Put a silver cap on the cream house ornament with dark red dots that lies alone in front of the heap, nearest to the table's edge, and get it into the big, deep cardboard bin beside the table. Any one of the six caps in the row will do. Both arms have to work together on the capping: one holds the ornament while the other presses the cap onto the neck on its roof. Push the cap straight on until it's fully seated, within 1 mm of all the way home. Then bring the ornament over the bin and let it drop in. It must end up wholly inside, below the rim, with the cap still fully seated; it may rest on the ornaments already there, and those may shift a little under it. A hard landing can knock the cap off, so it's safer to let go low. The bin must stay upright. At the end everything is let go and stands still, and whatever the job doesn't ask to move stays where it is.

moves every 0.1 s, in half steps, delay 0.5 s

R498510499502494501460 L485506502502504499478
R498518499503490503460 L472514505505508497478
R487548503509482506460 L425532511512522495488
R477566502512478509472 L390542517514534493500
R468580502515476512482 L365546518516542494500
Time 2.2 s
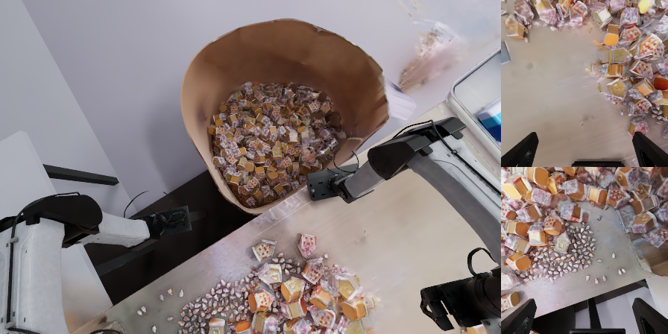C582 R451628164511588454402500478095 L603629197510590457403500477094

R468578502514476510495 L365548518516542494500
R471578501514476510500 L367552517516542494500
R469580500512476509500 L365556516516542494500
R471580499512476509500 L365558512516544494500
R472582497513476507500 L364562508516546494500
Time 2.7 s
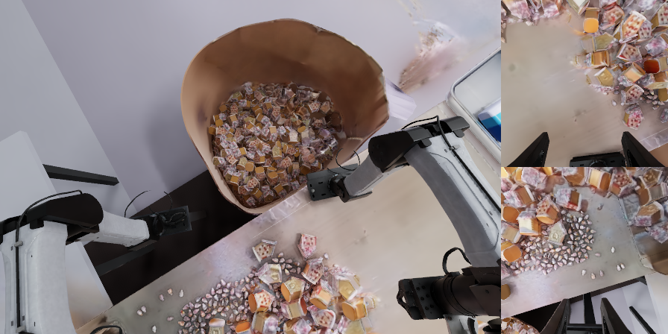C582 R448638165508592462404498473031 L588635198504592462400502495073

R472584495513476507500 L365572504517548492500
R474590495514476508500 L364576506517550492500
R476594496517478506500 L367582504515552491500
R477594494515478506500 L368588505514554493500
R479594494515480504500 L376600507515556491500
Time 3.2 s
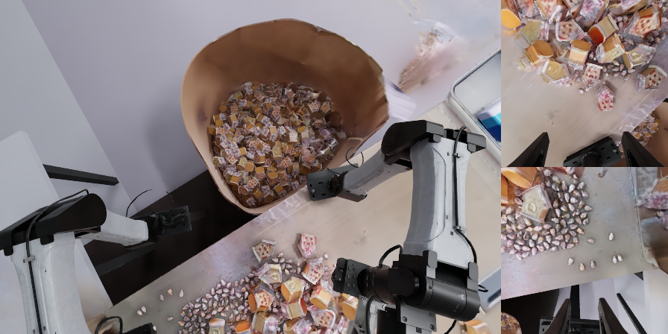C582 R440656167504597477407494463028 L557645202494596474406503534073

R482596497514482502500 L382608508513558489500
R485584500515486500500 L407602509513550491500
R491572504513488499500 L428590508511542490500
R495548505511492499500 L458560503508528494500
R497534510509494498500 L476542504507518496500
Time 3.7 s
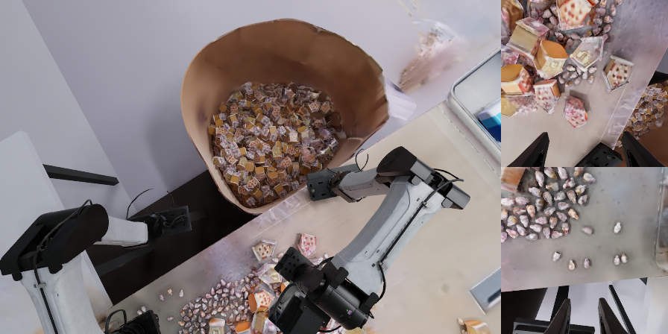C582 R434675168500599490412495453028 L529662204494599489426503567073

R497520510507496498500 L487520503504510499500
R499512512507496498500 L491508504504506499500
R499508510507498498500 L494506507504504499500
R501508513507498498500 L497504505
R501506513507498498500 L497504505
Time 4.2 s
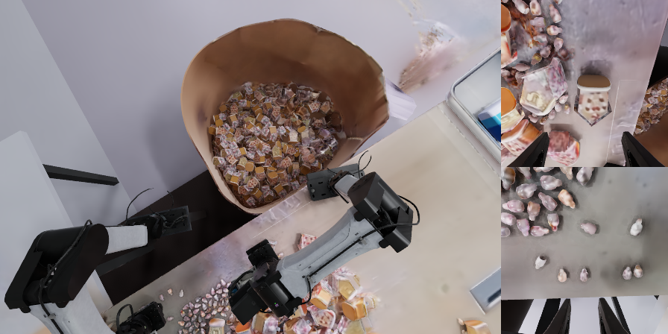C582 R431689169498600499415498447028 L514680205501600498447502585073

R501506513507498498500 L497504505
R499506512507498498500 L497502505
R499504510 L497500503
R500502508
R500500506
R500500506
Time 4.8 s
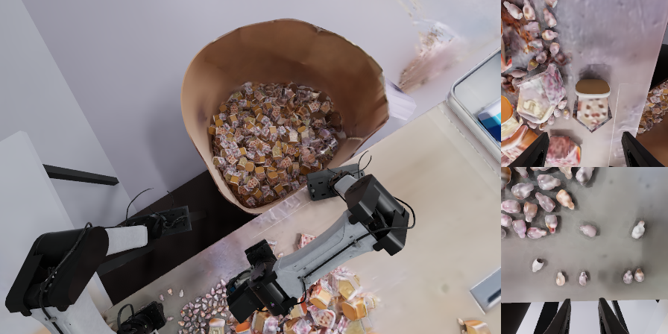C582 R431690168498600499416498447028 L513682205501600499449502586073

R499500504
hold
hold
hold
hold
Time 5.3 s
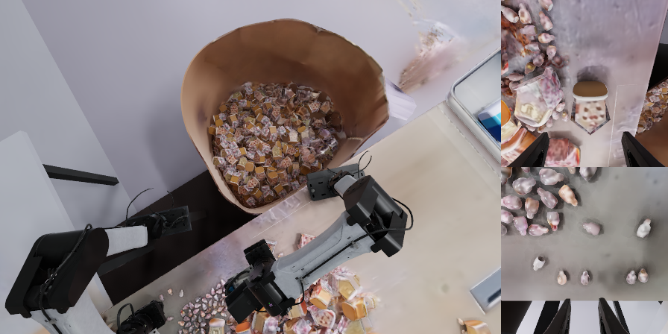C582 R431691169500600501416500446028 L512682205500600500450501587073

R499504496498500499500 L496504501498498501500
R500508494496502499500 L492510500
R498520493 L486524505497498503500
R496528491494502500500 L487536509497496503500
R495532488492502500500 L491550510
R495532486492502500500 L496558507
R496532482492502500500 L498558501
R498534483492502500500 L500558500
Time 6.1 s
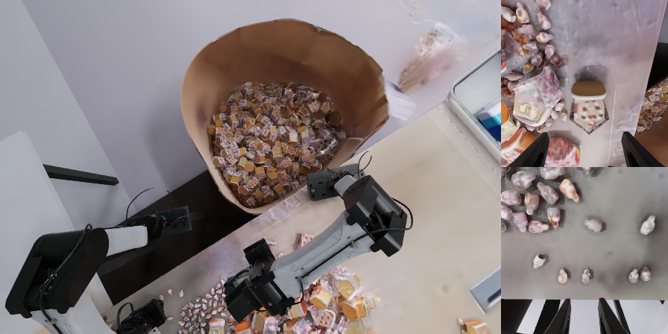C582 R430692170499600502416501446028 L511682206501600500450500587073

R500530485494502500500 L499552502
R500526485494502500500 L501548502498496499500
R500520485494502500500 L501540502
R499518487494502500500 L503536503500498500500
R499512489 L507528504
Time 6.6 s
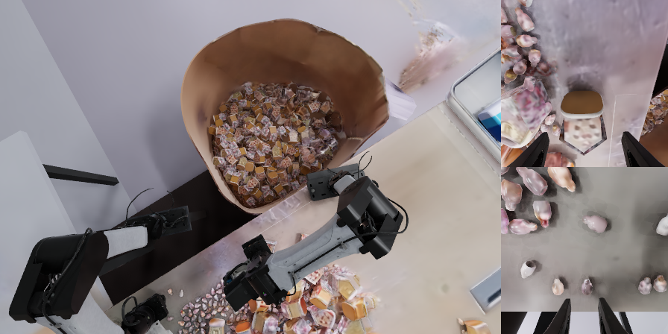C582 R430698171499600503415501447028 L510690207500600500450501587073

R498508491496502501500 L509522504501496498500
R499504489 L509516504
R498502491 L509514504
R498502491 L509514504
R498500491 L509514504
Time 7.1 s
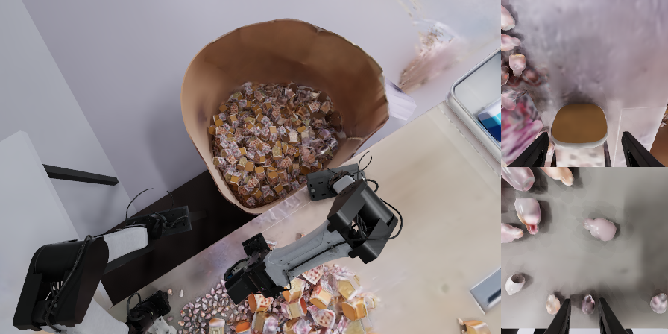C582 R429703172499600503415501447028 L510697208500600500450501587073

R498500491 L507510504
R498500491 L504506501
R498500491
R500500494
hold
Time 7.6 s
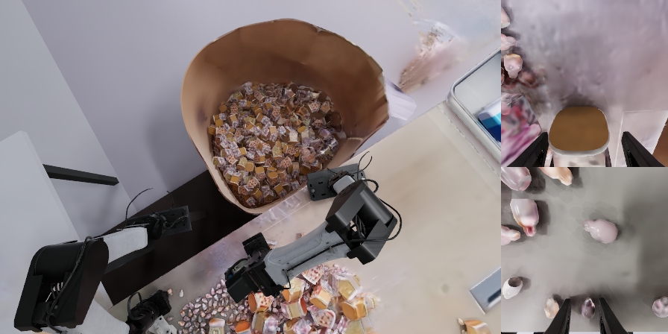C582 R429704172499600503415501447028 L510698208501600500450500587073

hold
hold
hold
R500500500500500500472 L502500501501502498460
R500500500500500500472 L502500501501502498460
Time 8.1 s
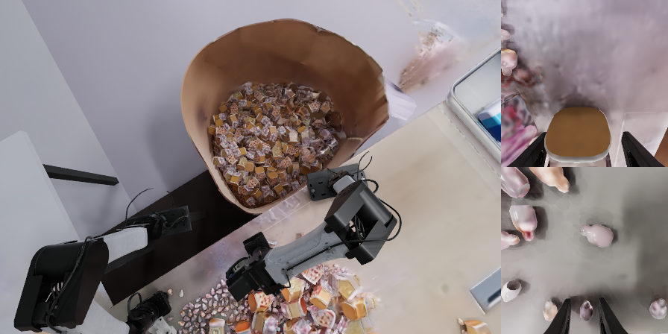C582 R430704171500600501415500447028 L511699208501600500449500586073

R500500500500500500490 L502500501500502500460
R500500500500500500490 L500500500500502500460
R500500500500500500490 L500500500500502500460
R502486515507498496490 L509482506501508496490
R505474528515496491490 L516464510502514494490
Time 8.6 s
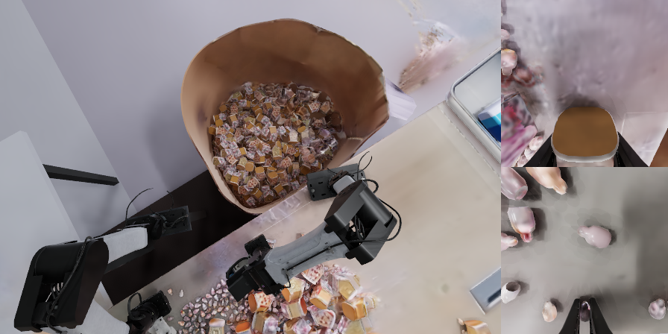C582 R429704171499600501415500448011 L511699208501600500449500586054

R522438533519496482490 L503412503491532502490
R540402527518496472490 L489362493483548510490
R570390516514496462490 L452348477463566523490
R592396520516496457490 L428362467450580532490
R609414533520494454490 L427408477445586527490
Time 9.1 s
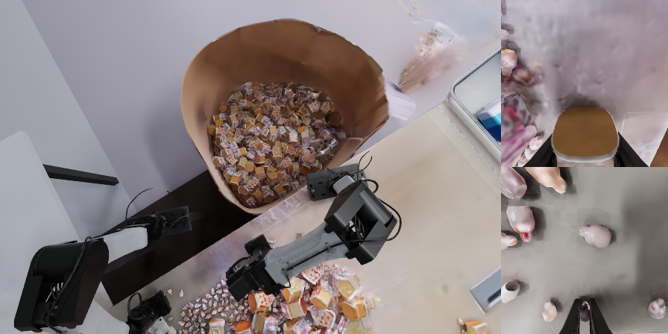C582 R429704172499600503415501448011 L511699208501600500450500586054

R620424538525494453490 L425438478444586525490
R625432537527496453490 L425452478441584522490
R628438533527498453490 L421448477438584523490
R632446534531498454490 L415440476432582523490
R632450534533496453490 L412432475429582525490
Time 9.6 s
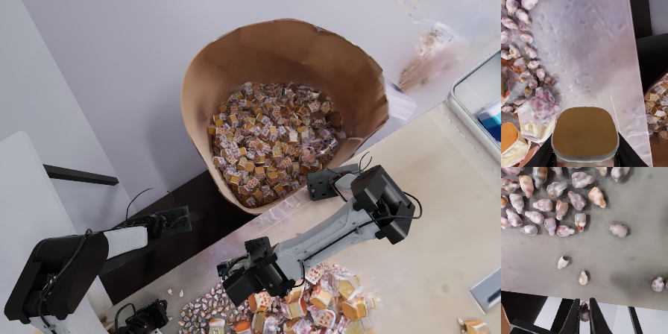C582 R438690172515598510417518448011 L506681208491599488479510597054

R633454531533496455490 L412432479427578524490
R631458530533496455490 L414432480429576525490
R613462527529496462490 L425440485438564523490
R598468521525496467490 L437442488447552521490
R569474512517498475490 L451446491462534519490
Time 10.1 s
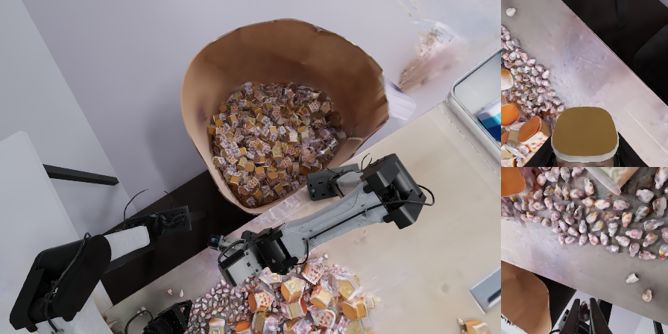C582 R460680177537590524427544448011 L495678207472591470528537588054

R549478509511498482490 L464450495473522518490
R531480506505498487490 L473450493481512518490
R524480502501498488490 L479454494486508515490
R520480501501498490490 L481454495488504515490
R518482501501498490490 L481452493490502516490
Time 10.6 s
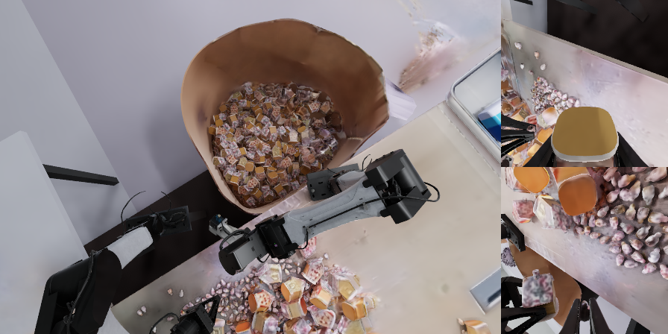C582 R480677182551576540439565455011 L485677207453579461556561556054

R518482501501498490490 L481452493492502516490
R518482501501498490490 L483454495492502516490
R514484502500498492490 L485458496492502514490
R508490502 L489472495493500511490
R503496503 L492488498
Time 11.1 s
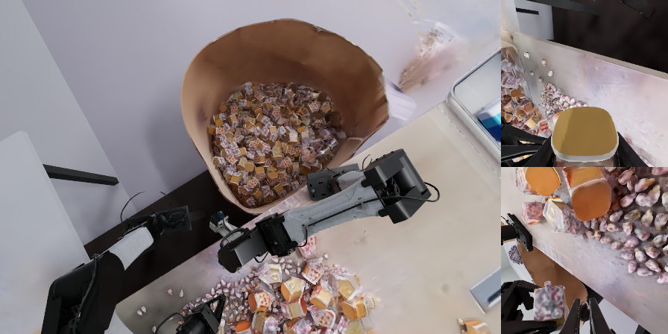C582 R483677182553573542441568457011 L483677207450577460560564549054

hold
L500504500
L502504499
L502504499
L502504499
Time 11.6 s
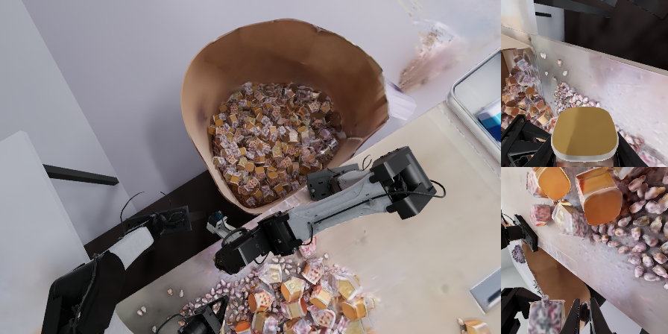C582 R485675182556571543443570457011 L481671207444571457555570545054

L502504499
L502504499
L502504501
L502504501
L502504501
L502504501
L502504501
L502504501
L502504501
L502504501
L502504501
R510498511503498503490 L502504501
R521494524507498506490 L502504501
R537490539508492508490 L502504501
R547486548508492508490
R545486543506492508490
R538492537507494506490
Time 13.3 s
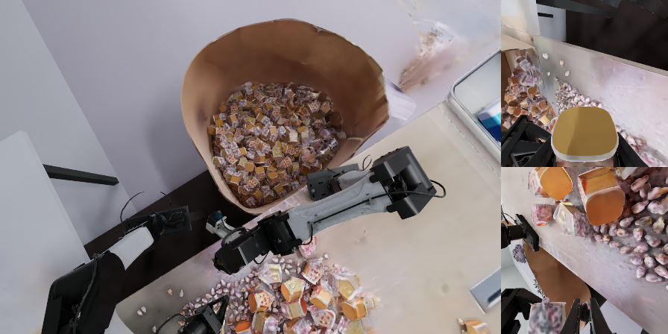C582 R485675183556571543444571457011 L481670207444571457555571545054

R526494519505498505490
R518496509503500503490
R510500501
R505502497503504503490
R503504497503504503490
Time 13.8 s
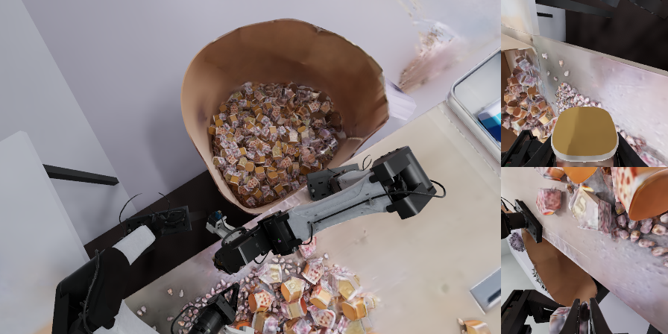C582 R493673192549571550447570453011 L481671207444571457555571545054

R503504497503504503490
R503504497503504503490
R503504497503504503490
R503502497
R503500497
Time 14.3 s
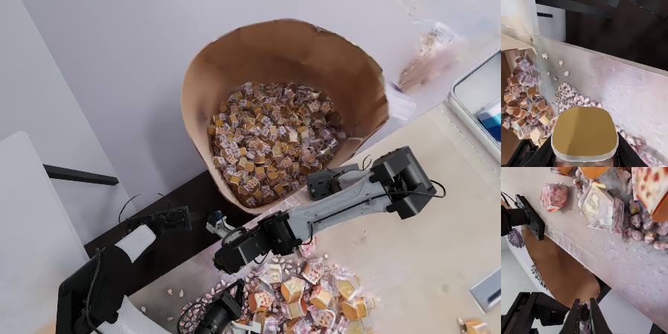C582 R495672194548571552448570452011 L481671207444571457555571545054

hold
hold
hold
hold
L502502494
L504500491501498498490
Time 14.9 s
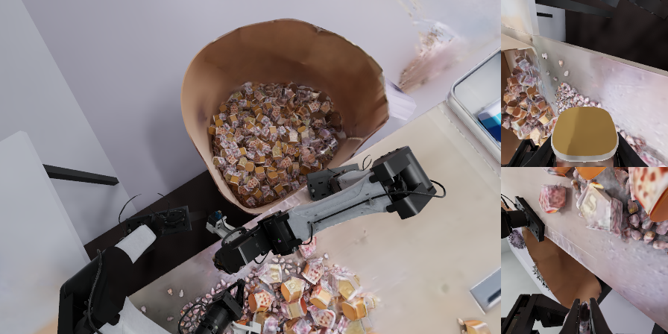C582 R496672194548571552446570453011 L481671207444571457555570545054

L507500487500496500490
L509498482
R499500502 L510496478500494500490
L512496478500494500490
R492500508505500503490 L518496472496490499490
R486498515508500508490 L527496461495486497490
R476496527515500514490 L538496448491480494490
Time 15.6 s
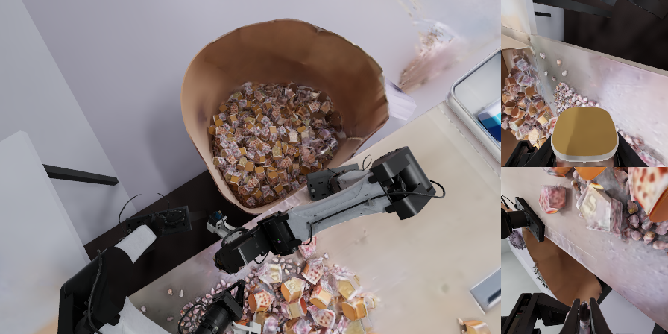C582 R496672194548571552446570454011 L481671207445572457555570546054

R466496536520500520490 L552496435488472489490
R454498548526500526490 L566498422485466486490
R445498560531500531490 L579496411482460483490
R452502549526498527490 L563488424481468487490
R454502550526498527490 L549472422477470494490
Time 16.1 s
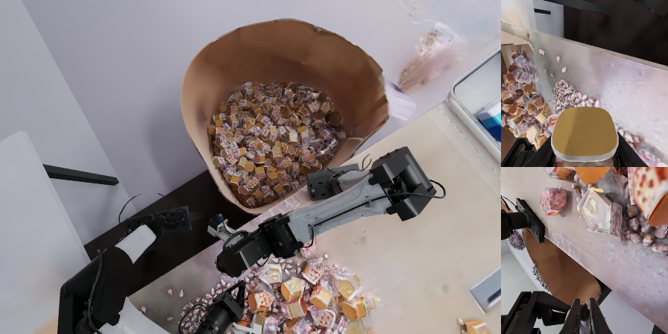C582 R496672193548571551447570453011 L482672205446572457554569547054

R456502549524498525490 L536464425475474500490
R456504549523498525490 L529460429475476502490
R458504549523498525490 L526460430477476502490
R458504549523498525490 L526460430477476502490
R458504549523498525490 L526460430477476502490
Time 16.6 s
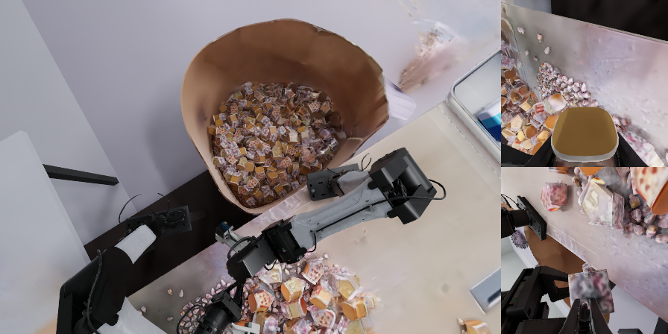C582 R495670194547570553444570456011 L491676200457577454556563553054

R458504549523496525490 L526460430477476502490
R458504549523496523490 L526460430477476502490
R458504549523496523490 L526460430476476504490
R473504530515498514490 L518474455485484502490
R491504512505498505490 L509488480496492501490
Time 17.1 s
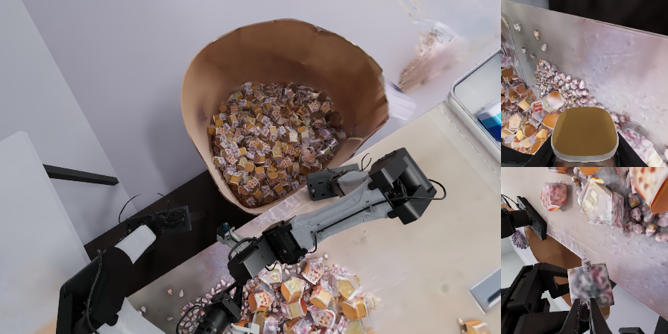C582 R495670194547570554444570457011 L491676200458578453557563553054

R497502503501500502490 L499494496497496503490
R503500497498500499490 L487498511499500504490
R503502497 L480498520497504510490
R502504499 L474494526494508515490
R505506497497498497490 L475494533493512519490
R507510498495498497490 L472484534492514523490
R509512498493498494490 L474472528492512523490
R509514498493498494490 L471464523494512523490
R504514501 L475466516494510521490
R501512504 L480472513495508517490
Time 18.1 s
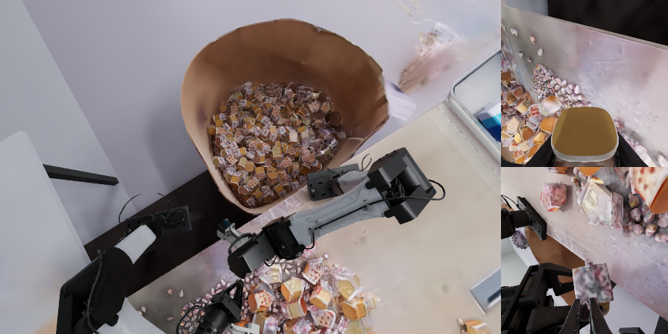C582 R495670194547570553444570457011 L491680203457578454558563553054

R501508504 L483474510496506514490
R501506504 L481470508496506514490
R499504504 L481468503496504514490
R499504504 L482468504497504512490
R499502504 L484470504497504512490
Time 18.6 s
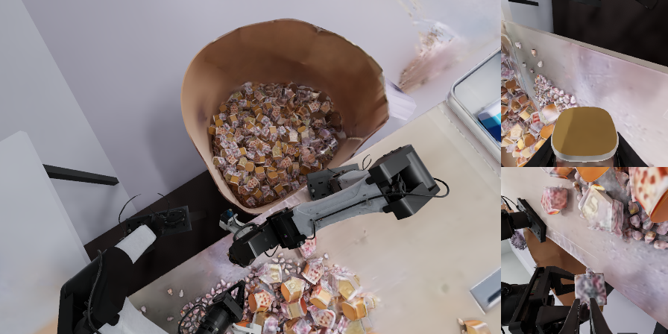C582 R496671194548571552446570454011 L490682208451575456557566549054

L484470504497504512490
L485472502497504512490
R500496500 L489482501498502508490
R500496500 L494492500
R500496500
